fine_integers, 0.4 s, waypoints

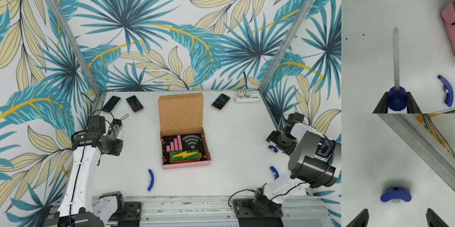R 276 -489 51, 17 -19 -97, -74 -67 0, 73. L 234 310 171, 40 -10 -91, -26 -97 0, 23. Camera -128 65 859, 62 0 -78, -2 -100 -2
27608,-48875,5114,27614,-12192,3546,7312,23365,31002,17135,29937,-3901,6528,2303

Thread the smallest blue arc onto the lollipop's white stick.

27959,-49032,2202,27665,-12240,3513,7322,23365,31002,17135,29854,-3955,6579,1629
